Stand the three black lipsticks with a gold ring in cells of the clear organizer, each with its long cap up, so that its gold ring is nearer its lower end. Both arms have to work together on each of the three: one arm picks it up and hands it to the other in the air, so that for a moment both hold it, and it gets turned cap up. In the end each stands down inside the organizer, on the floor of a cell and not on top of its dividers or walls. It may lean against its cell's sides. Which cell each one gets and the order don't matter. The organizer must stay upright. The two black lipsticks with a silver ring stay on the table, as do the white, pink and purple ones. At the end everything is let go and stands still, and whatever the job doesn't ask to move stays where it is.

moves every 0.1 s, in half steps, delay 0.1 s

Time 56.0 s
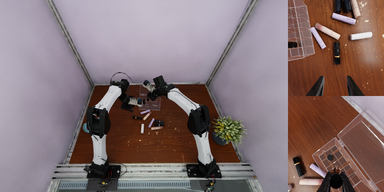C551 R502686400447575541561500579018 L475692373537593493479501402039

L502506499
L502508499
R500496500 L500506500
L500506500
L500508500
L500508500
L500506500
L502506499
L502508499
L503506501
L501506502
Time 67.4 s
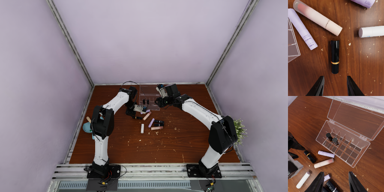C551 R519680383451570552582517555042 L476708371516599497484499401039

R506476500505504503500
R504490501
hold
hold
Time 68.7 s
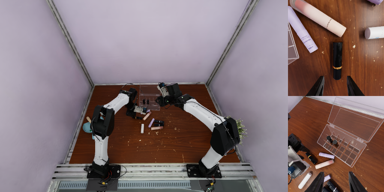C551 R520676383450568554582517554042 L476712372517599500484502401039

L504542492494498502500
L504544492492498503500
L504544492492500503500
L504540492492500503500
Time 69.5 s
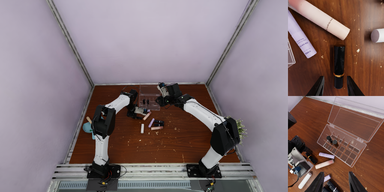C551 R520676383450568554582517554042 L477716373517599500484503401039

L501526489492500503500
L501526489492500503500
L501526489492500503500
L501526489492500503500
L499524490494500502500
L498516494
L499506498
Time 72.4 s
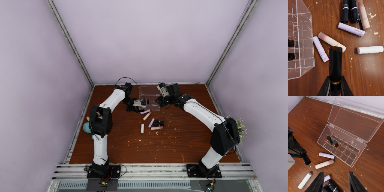C551 R520676383450568554582517554042 L484699375548587494485501401018

R482470460496524520500 L556446504489508436490
R475454443496534531500 L557448506489508436490
R466442442497536535500 L557444513492506439490
R475450464499530530500 L543446515498504450490
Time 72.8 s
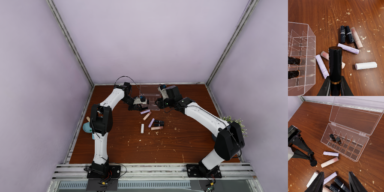C551 R518673376451565557586525545042 L492695375569571486483497401018

R482466479496530527500 L539446516499504454490
R482480483495528523500 L533448516501502458490
R481486481494526521500 L531452517501502460490
R478482480497522518500 L526458515501502464490
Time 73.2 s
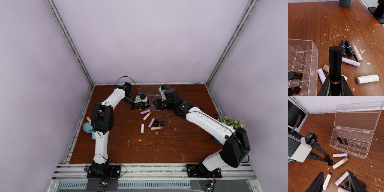C551 R514668371451560563587537533042 L497691376581557483481498402018

R485484492500516513500 L523460513499502466490
R491490505501512508500 L521464512498500469490
R491498511502508506500 L519464513498500469490
R489502512501506504500 L521464512498500469490
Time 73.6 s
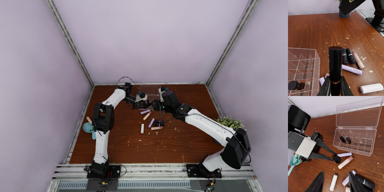C551 R512667370452558566587542526042 L501688377587545483481499402018

R485506513 L520470508497502472490
R483512512 L517476507496502474490
R484514509 L511482503496502480490
R485510507 L505482503497502484490
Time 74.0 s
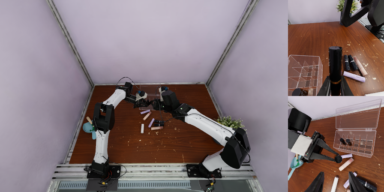C551 R512667371452557567587543525042 L503685379591537482481500402018

R487506504 L503484501498502488490
R489504504 L502486499499500490490
R489504504 L502486499499500492490
R489506504 L500486500501500491490
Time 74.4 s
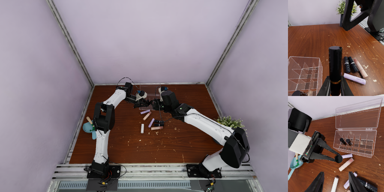C551 R512667371452557567587543525042 L503686379592535482481499402018

R489506504 L500480500501502491490
R489506504 L500480500501502491490
R489506504 L500480500502502493490
R489506504 L500480500502502493490
R491504503 L500480500502502493490
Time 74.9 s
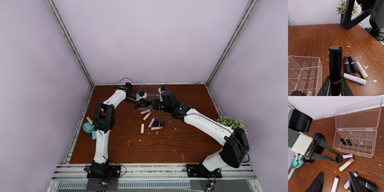C551 R511668371452557567587543525042 L503686379592535482481498402018

R493500504 L500480500502502493490
R497494505 L501480502504502492490
R497490503 L501480502504502492490
R497490503 L501480502504502492490
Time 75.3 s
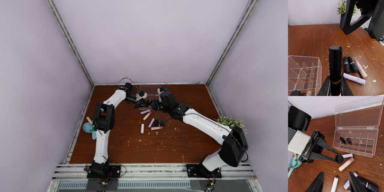C551 R510669371453558566587543525042 L503686379592535482481498402018

R497490503 L501480502504502492490
R497490503 L499480503504500492490
R497490503 L501480502504502492490
R497492503 L501480502504502492490
R499494503 L501482502504502492490
L501482502504500492490
L501482502503500495490
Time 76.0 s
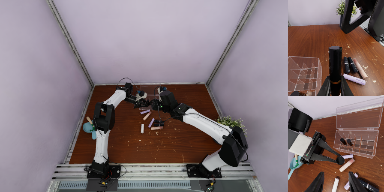C551 R510668371453557567587543525042 L503686378592534482481498402018

L501484502503502495490
L500484500503502495490
L500484500503500495490
L501484502503500495490
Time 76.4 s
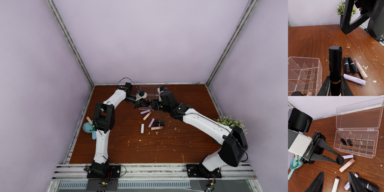C551 R510668371453557567587543525042 L503685379592534482481499402018

L501484502503500495490
L500486500
L500484500
R497514509 L500492500501500497490
R494526519499500503500 L498500501500500500490
R493524517
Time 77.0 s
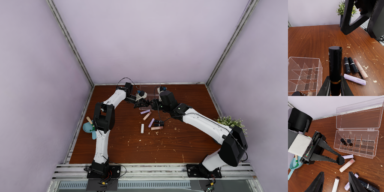C551 R510668372453557567587543525042 L503685379592534482481499402018

R491526518
R493522517
R494524519499498504500
R497522511
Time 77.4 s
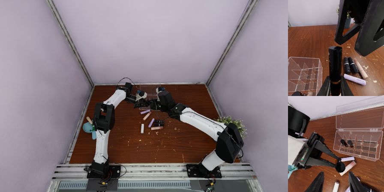C551 R508672375452557567587543525042 L503685379592534482481499402018

R497518509
R496516508
R494524508
R496524508
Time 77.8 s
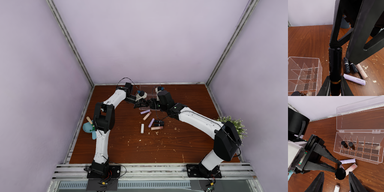C551 R507673377451556567586545525042 L503686379592534482481499402018

R496520508
R497516509
R499510509
R500508506
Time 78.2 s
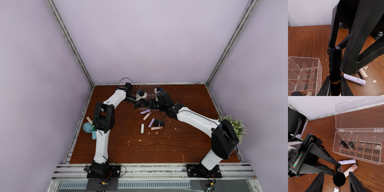C551 R506676378452557566586544525042 L503686378592534481481499402018

hold
hold
hold
hold
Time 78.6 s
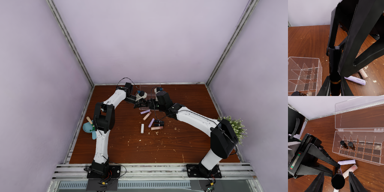C551 R506676378451557566586544525042 L503685379592534482481499402018

hold
hold
hold
hold
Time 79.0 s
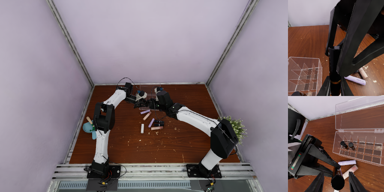C551 R506676379451556566586545525042 L503685379592534482481499402018

hold
hold
R502504499500500500460
R502504499500500500460
R499504498500498500481
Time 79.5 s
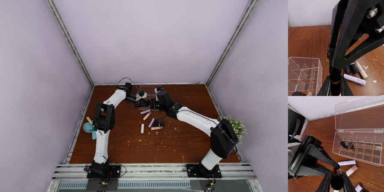C551 R506676379451556567586545525019 L503685379592534482481499402018

R499502498500498500483
R499502498500500500483
R499502498500500500483
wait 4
L500500500500500500522
L500500500500500500522
L502500499500500500519
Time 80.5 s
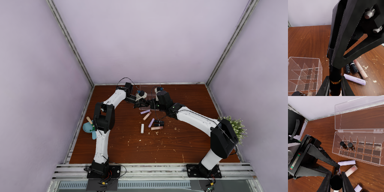C551 R506676379451556567586545525018 L503685379592534482481499402029

R499504496
R499504496
hold
R513494500499500498490 L476492504
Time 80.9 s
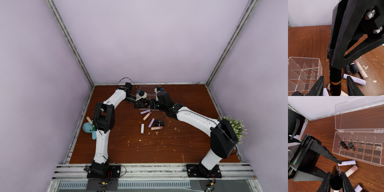C551 R506676379451556567586545525018 L503685379592534482481499402039

R524488503499500496490 L452486508
R532490513497500484490 L429482496
R538488525496500474490 L410486482
R530484528496500470490 L420490468494500500500
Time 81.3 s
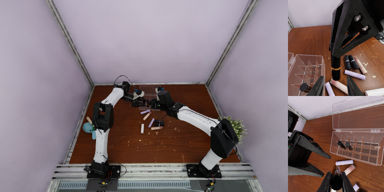C551 R508677380453558566587543524018 L497683381592535483482502402039

R527492537494500462490 L452492470494504500500
R533512542490502451490 L481492475496504499500
R537526549487504443490 L496492480
R544532549486506439490 L499496485
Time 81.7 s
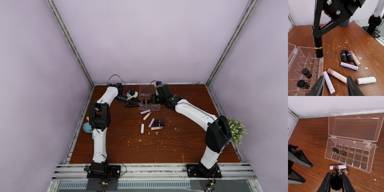C551 R510674388461565565592530525018 L488682379592534484482501402039

R545538540485506444490 L500496487
R544540530487506449490 L500496487
R542536518488504458490 L500496487
R535532511492504469490 L500496487
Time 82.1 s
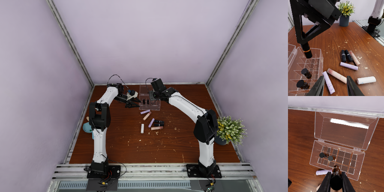C551 R512678396478574563597510523018 L488682378592534483482501402039

R530524509496504480490 L500496487
R526518508497504486490 L500496487
R520516510497502491490 L499496490
R518516509497502492490 L499496492
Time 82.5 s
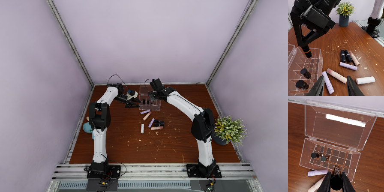C551 R514682397484577562597503523018 L488682378592534483482500402039

R513518508497502492490 L500496494
R511516507 L501496496
R509518508 L501498496
R509518508 L501498496
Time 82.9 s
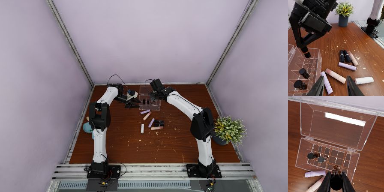C551 R514684398485578561597502523018 L488682377592534482482499402039

R510518505 L501498496
R512516504498502494490 L501496497
R513514502498502494490 L501494497
R513512502498504494490 L499494498
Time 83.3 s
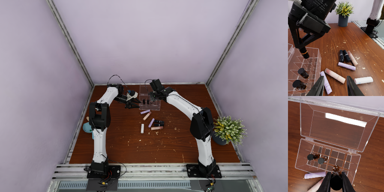C551 R514684399484577562597502523018 L488683377592534482482498402039

R513512500498504494490 L501494497
R511510501 L501494497
R511510501498504494490 L499494498
R513510500498504494490 L500494500
R511510501498504494490 L502494499
R511510501498504494490 L502494499
R511510501498504494490 L500494500
R511510501498502494490 L500494500
R513510500496502495490 L500494500
R511510501 L502494499
R511508501 L502494499
R510508499 L500494500
R508506499 L500494500
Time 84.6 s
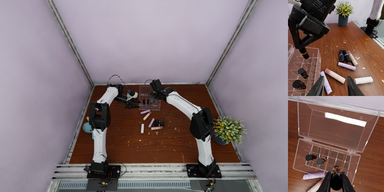C551 R515685399485577561597501522018 L488683377592534482481498402039

R510504499 L500494500
R508504499 L500494500
R508504499 L500494500
R508504499 L500494500
R508504499 L500494500
R510502499 L500494500
R508502499 L502494499
R508500499 L500494500
R508500497 L500494500
R506500498 L500494500
R508504499 L500494500
R509510503 L500494500
R510514505 L500494500
R510518505 L500494500
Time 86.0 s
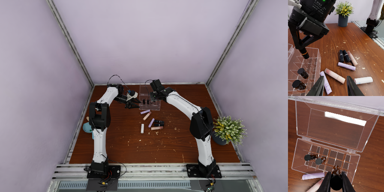C551 R515686400486578561598501522018 L488683377592534482481498402039

R508522506 L500494500
R508522506 L500496500
R506522506 L500496500
R506522506 L500496500
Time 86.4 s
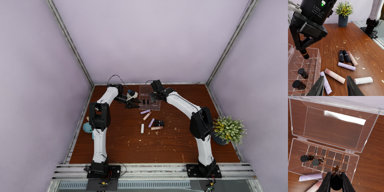C551 R516688400486578561598500522018 L488683377592534482482498402039

R504522505
R503522503
R501520502
R501520502
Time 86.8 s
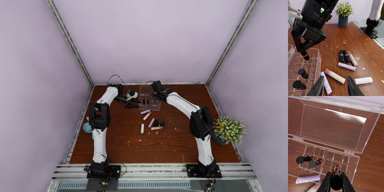C551 R517690401487578561598500522018 L488682377592534482482498402039

R501520502
R500522500
R502524499
R502524499
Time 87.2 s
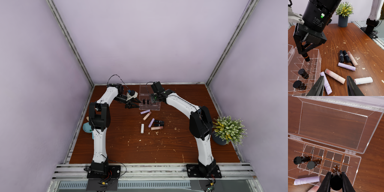C551 R517693401487578561598500522018 L488682377592534482482499402039

R501522502
R501522502
R501522502
R500524500
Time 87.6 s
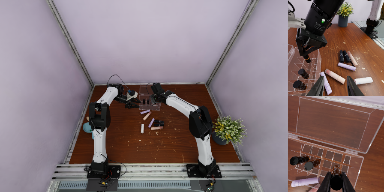C551 R517695401487578561598500522018 L488682377592534482482499402039

R501524502
R501522502
R500524500
R500524500
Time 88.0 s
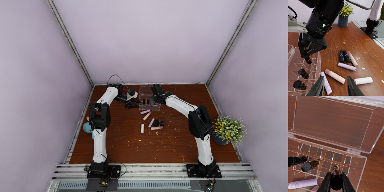C551 R517698401487578561598500522018 L488682377592534482482499402039

R500522500
R501524502
R501524502
R500522500
